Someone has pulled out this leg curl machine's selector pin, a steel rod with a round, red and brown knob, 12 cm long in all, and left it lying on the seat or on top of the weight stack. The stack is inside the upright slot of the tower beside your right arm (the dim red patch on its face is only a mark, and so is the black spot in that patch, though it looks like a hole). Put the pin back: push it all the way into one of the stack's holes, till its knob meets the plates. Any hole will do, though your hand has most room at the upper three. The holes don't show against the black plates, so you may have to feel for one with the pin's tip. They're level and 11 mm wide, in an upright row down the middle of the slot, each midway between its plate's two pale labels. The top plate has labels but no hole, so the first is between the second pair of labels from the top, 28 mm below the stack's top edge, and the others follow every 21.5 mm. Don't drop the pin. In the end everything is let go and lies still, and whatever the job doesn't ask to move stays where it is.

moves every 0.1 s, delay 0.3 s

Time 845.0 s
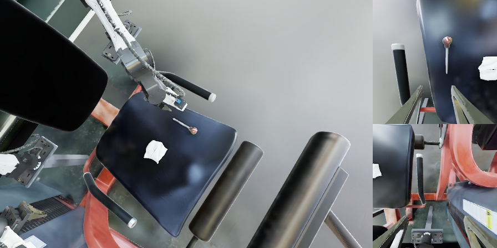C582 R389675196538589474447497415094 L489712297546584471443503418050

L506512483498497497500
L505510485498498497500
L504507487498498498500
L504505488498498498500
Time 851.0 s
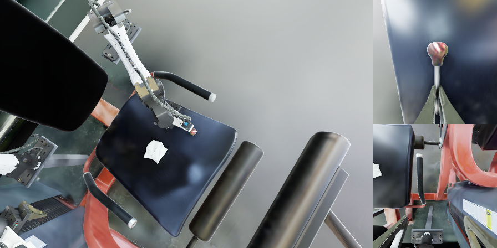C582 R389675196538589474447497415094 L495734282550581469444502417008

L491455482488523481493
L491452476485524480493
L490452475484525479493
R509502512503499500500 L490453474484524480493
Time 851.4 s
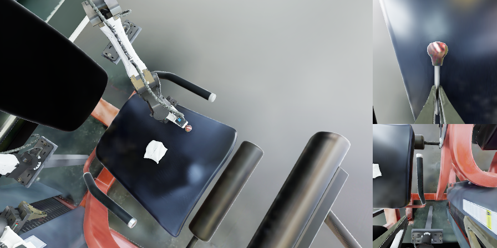C582 R389675196538589474447497415094 L492734287550579464434508426008

R518505524507498501500 L489453474485524480493
R519505525507498501500 L492455475486519483493
R520507527510499502493 L491456476486519483493
R520506528510500502493 L489456477485520483493
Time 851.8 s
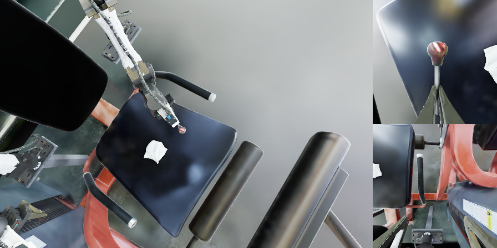C582 R391675198538589475449498414094 L488729286550569448420513441008

R516503525509501501500 L489460480486518485493
R519502529509500501500 L488459479486519484493
R520502531511501501500 L488457479485520483493
R518501526509501500500 L490458481485518484493
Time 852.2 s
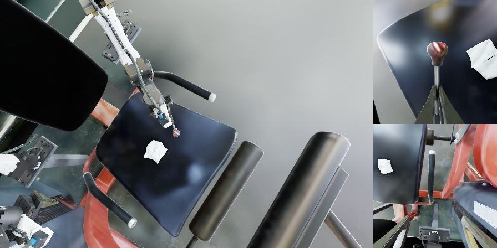C582 R398678206537592484453504412087 L486726283547561436413519454008

R520503530511500501492 L490458482485518484493
R521504532512500501492 L489456481484520483493
R518502528510500501500 L490458483485517485493
R520504531511500501500 L488458483484519484493
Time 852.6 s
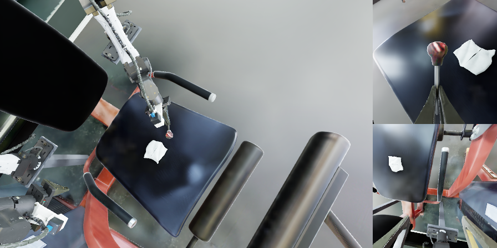C582 R405680215536593492455510411085 L482725281541554426409526468008

R521503532511500501500 L486459483484520483493
R519502528510500500500 L487461485485518485493
R522503530511499500492 L486462485485519484493
R524504531512499500492 L485464484485521483493
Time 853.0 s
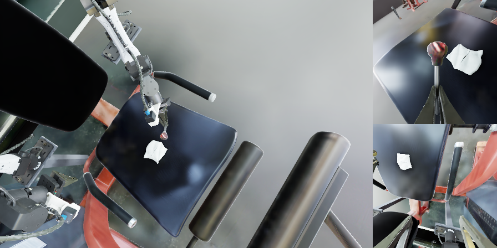C582 R411682224534594501457517411079 L480722279534546418408533480008

R522502527510500499500 L486468486487518485493
R525503531511499499500 L485472486487519485493
R526504532512499499500 L483476487488521484493
R523502528510499499500 L485478489489518486493
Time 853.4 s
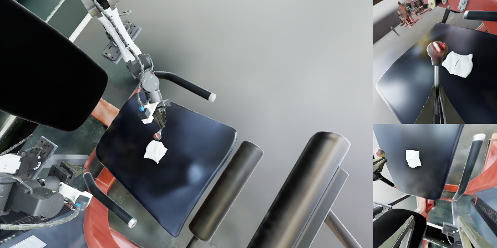C582 R417685233532594511459524412072 L477718277525536410409542492008

R525504530511498500492 L484478489488519485493
R526505532512498500492 L481477489488521484493
R523502529510498499500 L483478490488519486493
R524505532511498500494 L483479491488520486493
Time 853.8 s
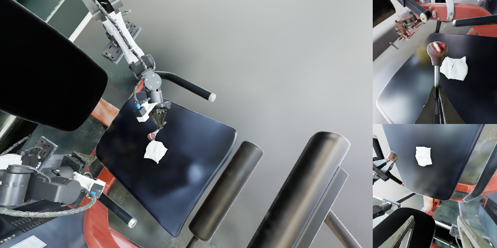C582 R423688241530593520460531414070 L475717276514530406414550503008

R526504534512498500494 L482477490488521484493
R524502529510499499500 L484478491489518486493
R522503527510499499500 L482476490488520484493
R519502525509499499500 L482474488486522483493
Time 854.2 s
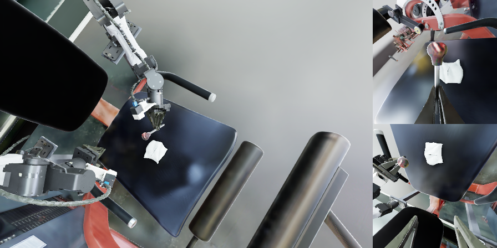C582 R430691250528591529462538416060 L471717275501524403420559513008

R515499519507499499500 L486474489487519485493
R515499519507499499500 L486475490488519485493
R514499518507499500500 L486475491488518486493
R514499518507499500500 L486477491489518486493
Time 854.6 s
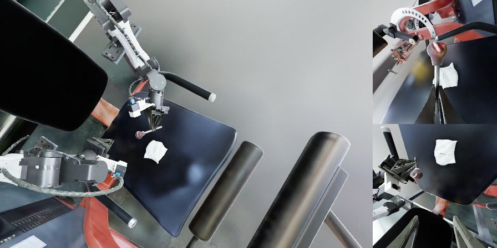C582 R436693257528589536463544418059 L468718274488520403429567523008

R511499515505499500500 L489480492491514489493
R509499513505499500500 L490482494492513490493
R508498512504499500500 L491483494492512492493
R509498512504499499500 L491485494493512493493
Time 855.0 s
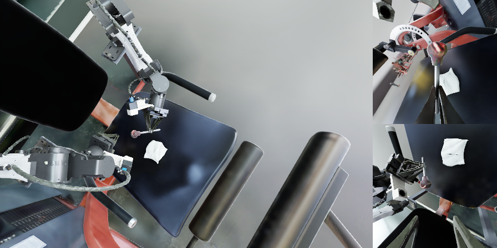C582 R439694261527588540464548420059 L465716272476516404440575527008

R509499512504499500500 L491487494494511493493
R508500513504499500500 L491486494494511493493
R509500512505499500500 L491486495494511493493
R506499510504499500500 L493488495495509495493
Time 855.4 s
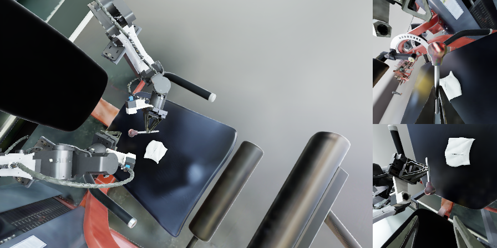C582 R441694264527587542465549420059 L463715272469514406447580529008

R505498508503499500500 L494490496496507497493
R504497506 L496490496497505498493
R503497506 L497489496497504498493
R503498505 L497489496497504498493
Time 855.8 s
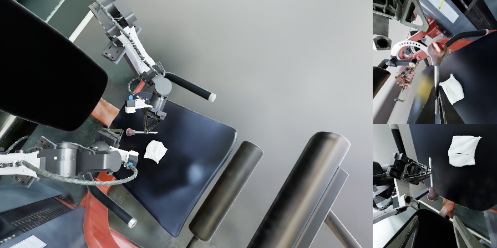C582 R443695265526586543465551421059 L462714271464512408453583530008

R502498505 L497490496498503499493
R501499505 L497494498
R500500503 L497498499
L498499500
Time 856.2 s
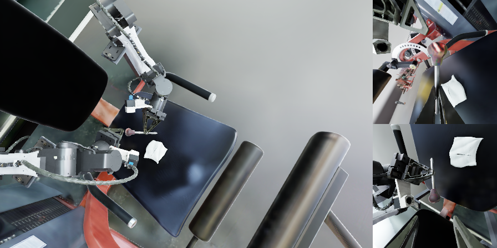C582 R443695266527586544465551422059 L462712271462511408455585529008

L499498499
L500498499
L500498499
hold
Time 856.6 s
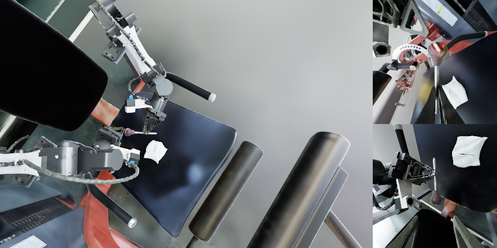C582 R444694267527585545466552422059 L461712271460511409456585530008

hold
hold
hold
hold
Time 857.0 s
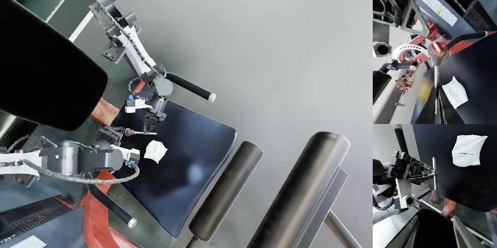C582 R444695267526585545465552422059 L461712271460511409456584530008

hold
R503508503500499499493
R505515507501499498493
R506519508501498497500
R506519509501498497500
R508511508501498496500
R508507508501499495500
R506507507501499496500
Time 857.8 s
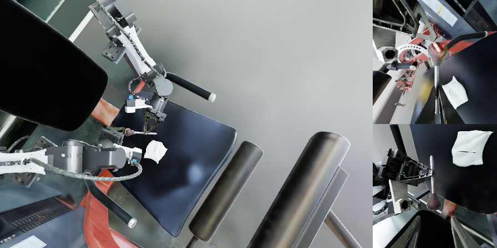C582 R444699268525585546465552422052 L461712271460511409456584530008

R503508505
R503506505500499498495
R504506505500500498495
R503508506
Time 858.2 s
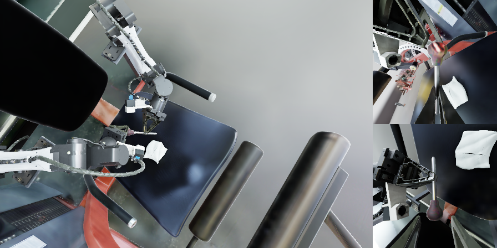C582 R446702270527584547468553422052 L461712271460511409456584530008

R502509504
R501508502
R501506501
R501506500
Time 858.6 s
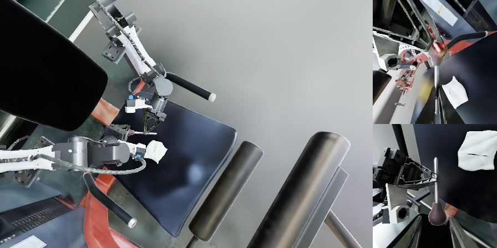C582 R447703272528584547469554422047 L462712270461511409455584530008

R500506500
R500506500
R500504500
hold
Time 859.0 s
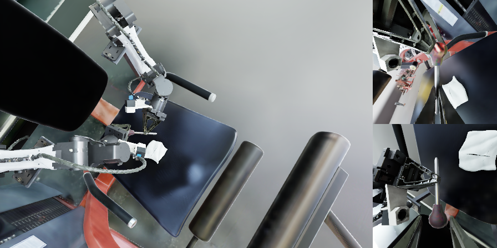C582 R447704272528584547469554422047 L462712270461511409455584530008

hold
hold
hold
hold
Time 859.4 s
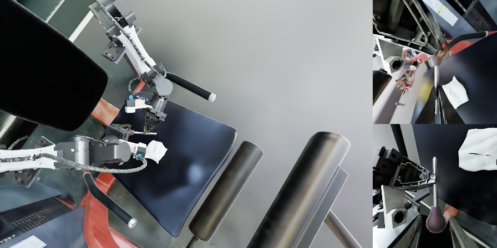C582 R447705272528584547469554422047 L462711270461511409455584530008

R499500500500500500460
R499500500500500500460
R499500500500500500473
R499499500500500500473
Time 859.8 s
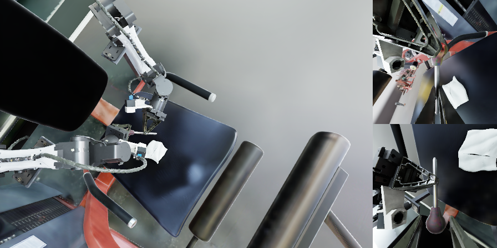C582 R447705272528584547469554422038 L462711270461511409455584530008

R499500500500500500473
hold
hold
hold
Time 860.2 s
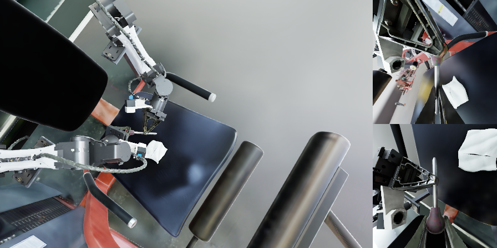C582 R447705272528584547469554422028 L462711270461511409455584530008

hold
L500499500499500500527
L500499500499500500527
L500500500500500500520
R501495501 L500502501
R502494501 L499503501
R502494501 L499504501
R502494500 L505501513501501501507
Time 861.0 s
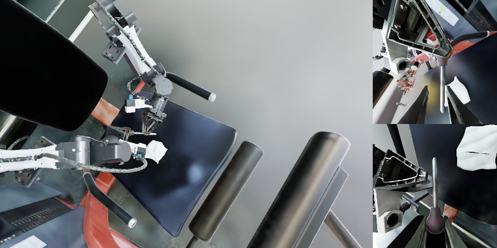C582 R447706272527584546468553422028 L462710270461510409456585528033

R502494500 L511498526501500501507
R502495500 L515493536501501500512
R502496500 L516492539502501501509
R501497500 L511495534502503501505
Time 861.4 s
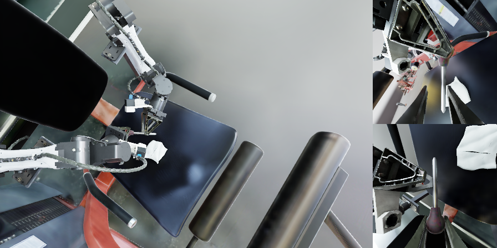C582 R447706272527584546468553422028 L462709271461510408456585528037

R501498500 L505501528504504503509
L502506523504505503508
L501506519504504503504
L501505516503504503500
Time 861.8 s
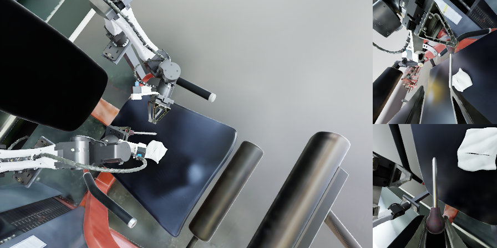C582 R447705272528584547469554422028 L470703281464509407457587525049

L501502513502503502500
L501500511501503502500
L501499510
L502498510
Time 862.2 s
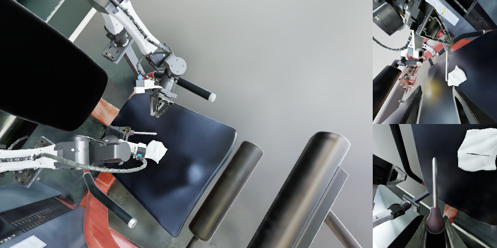C582 R447705272528584547469554422028 L472703286462510408456585528055

L502498510
L501499508
L500500506
L498501504
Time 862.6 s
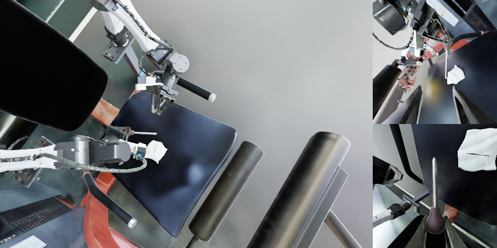C582 R447705272528584547469554422028 L473702289462510408455585528055

L498502503
L499502503
L499501503
L499501503
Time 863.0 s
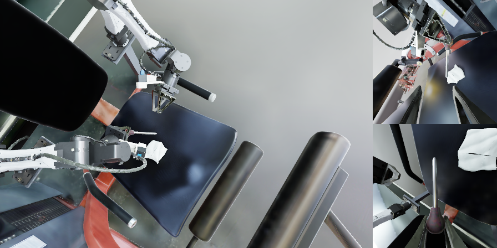C582 R447705272528584547469554422028 L473701290461510408455585528055

L499501502
hold
hold
hold
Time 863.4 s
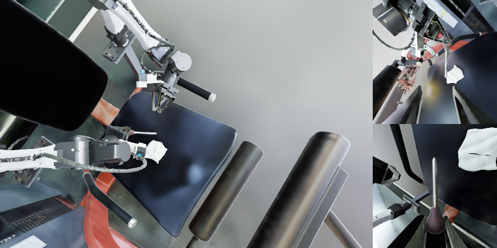C582 R447705272528584547469554422028 L473701290460510409455585529055

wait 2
R490504490495503499490
R479507479490506499490
R474508473486508498490
R474504468483510496490
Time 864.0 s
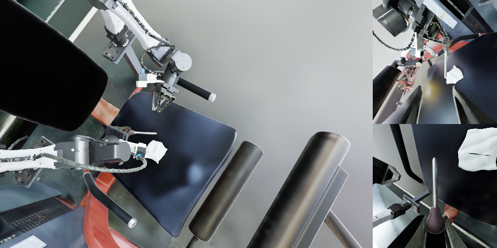C582 R447705272528584547469554422028 L473701291460510409455585529055

R477504464482511495490
R479507465482512496490
R478510463482513497490
R478511460481514497490
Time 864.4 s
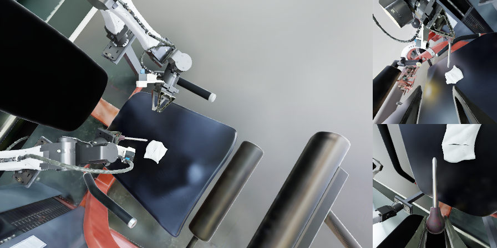C582 R437708267530588536465545418028 L473701291460510409455585529055

R478510461482513498490
R478509460481514497490
R477509458481514497490
R477509460481514497490
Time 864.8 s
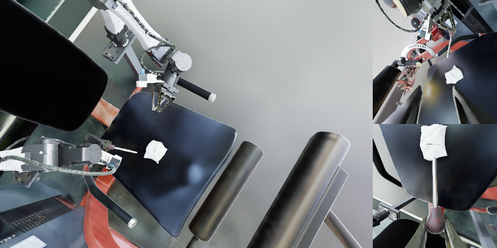C582 R427710258534592519460533415028 L473701291460510409455585529055

R476508459481514498490
R476508458480515497490
R476508459481514497490
R474508458480515497490
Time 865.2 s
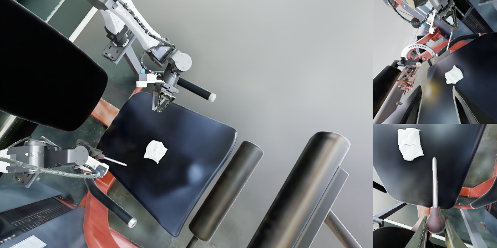C582 R418713249537593503453521414028 L473701291460510409455585529055

R474507456480515497490
R475506458480515497490
R473507457481517498490
R471507458480518498490
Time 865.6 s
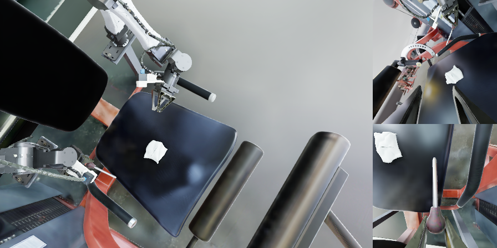C582 R409716241539591485446509416028 L473701291460510409455585529055

R473507460482518499490
R470507461483521500490
R467507460484525500490
R471506466486522500490
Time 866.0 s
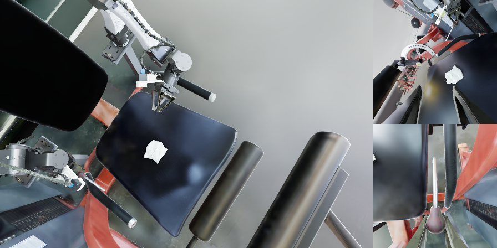C582 R400719232537587468437498422028 L473701291460510409455585529055

R468508468487525502490
R465509469488527503490
R461511470490530504490
R459513471490532505490
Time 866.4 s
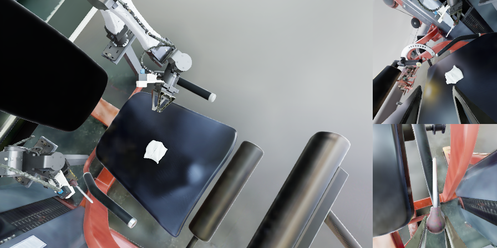C582 R392722224531583454425491434028 L473701291460510409455585529055

R460512473491532506490
R460512475492532506490
R460511476492531507490
R459511477492531507490
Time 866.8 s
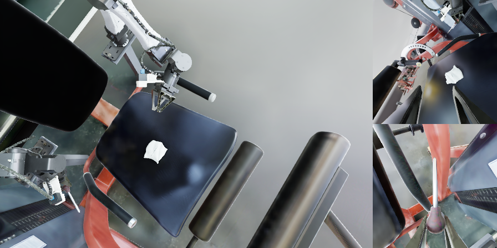C582 R384726219518582445412488454028 L473701291460510409455585529055

R459511477492530507490
R459511478492530508490
R460512478492529508490
R461513479492528508490
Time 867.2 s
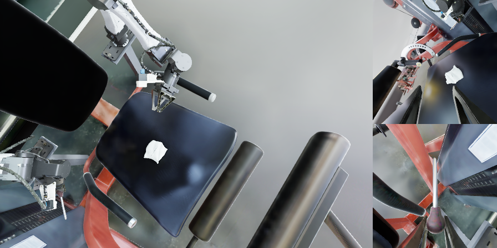C582 R376730214499582442403486481028 L473701291460510409455585529055

R462518478492528506490
R466523477492527504490
R470529479492524504490
R474534481492520504490
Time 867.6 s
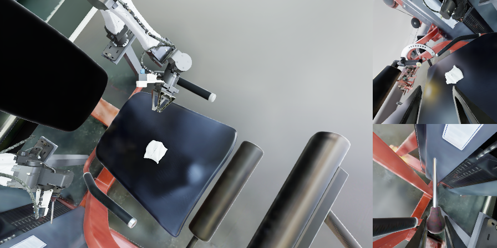C582 R367736209480581446402482510028 L473701291460510409455585529055

R477534482492516504490
R480535484492512503490
R482536485492509503490
R483538487492507504490
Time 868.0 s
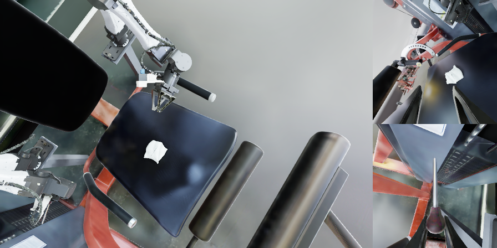C582 R359747205466581452408481533028 L473701291460510409455585529055

R486526488492504504490
R485525487492503504490
R482526486492502504490
R477529488494502507490
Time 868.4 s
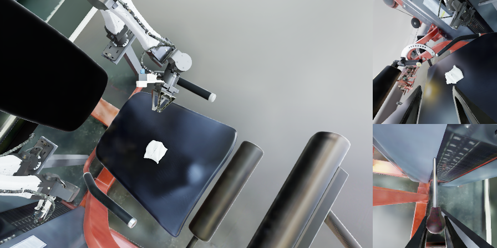C582 R355760204461581456411480542028 L473701291460510409455585529055

R470529488495501508490
R469526485494500507490
R473517486494499507490
R472511489494499507490
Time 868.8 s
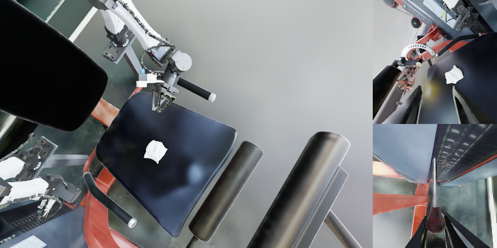C582 R351771202460581457413481545028 L473701291460510409455585529055

R475506489495498507490
R470505493496500509490
R471502497497499510490
R473500499498499510490
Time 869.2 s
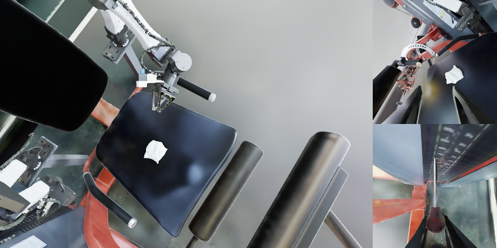C582 R345778200460580456414482547028 L473701291460510409455585529055

R474497499498500510490
R474497500498501510490
R474497503499500510490
R474497505500500511490
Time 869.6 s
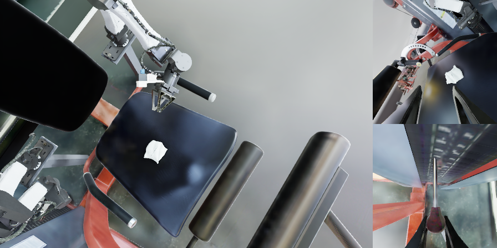C582 R341781198459580456414482547028 L473701291460510409455585529055

R476496506500501511490
R477496504500501510490
R476496503500502510490
R476496505501502510490
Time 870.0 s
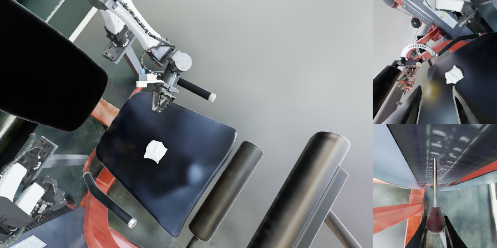C582 R338781197459579455414482547028 L473701291460510409455585529055

R480497507502501510490
R483497508502500509490
R483497509501501509490
R483497509501502509490
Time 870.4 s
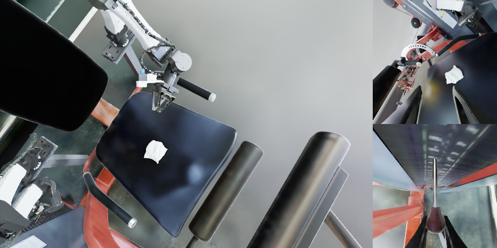C582 R336781196458579455414482548028 L473701291460510409455585529055

R483498510502502509490
R484498509501502508490
R487498507501502507490
R492498504500501504490
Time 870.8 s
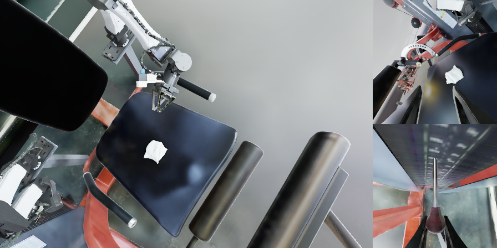C582 R335780196457578454414480547028 L473701291460510409455585529055

R497498501
hold
hold
hold
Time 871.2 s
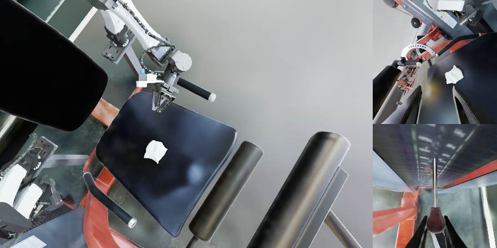C582 R332780198452576456416474548028 L473701290460510409455585529055

hold
hold
R501501497500501500490
R500501495
R500501493500503500490
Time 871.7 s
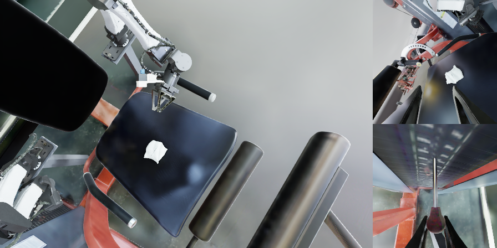C582 R331780198451575456416474548028 L473701291460510409455585529055

R499501492
R499501492
R499500493
R500500494
